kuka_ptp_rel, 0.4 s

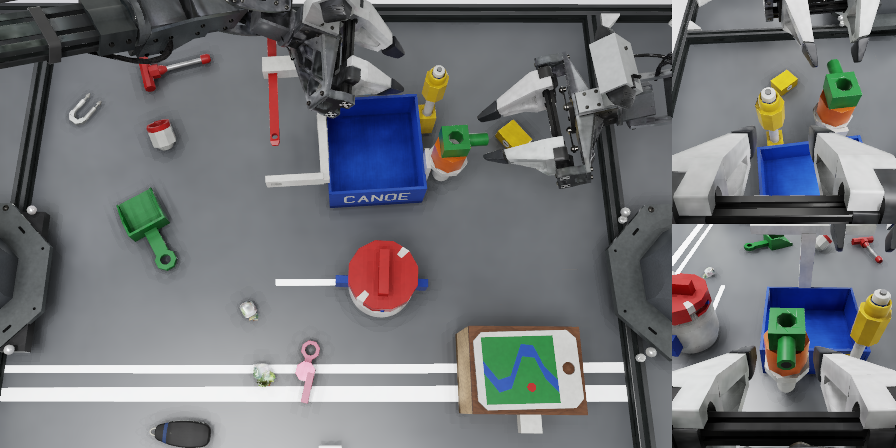R joints -66 -8 63 93 59 -142, 155 -195 142, -7 93 -37, 100 8 1, 45. L joints 32 21 5 -72 31 90, 223 -78 180, -3 -85 -53, -100 5 -3, 40. Camera -158 -16 821, 29 1 -96, 0 -100 -1

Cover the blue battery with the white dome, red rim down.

R: GRIP(45.8)
L: PTP_REL {A1 4.42, A2 -13.72, A3 11.27, A4 19.61, A5 10.99, A6 2.01}
L: GRIP(55.5)
